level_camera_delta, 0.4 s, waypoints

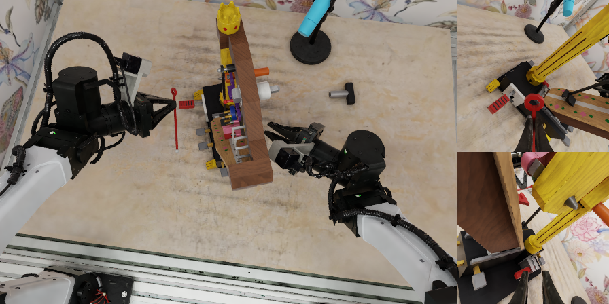R 86 611 206, -80 21 56, 34 -61 71, 15. L -125 606 260, 78 46 42, 62 -54 -56, 3. Camera 764, -1 97 25, 100 1 0

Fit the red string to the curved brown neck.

R498497503501500501500 L519414478546522477497
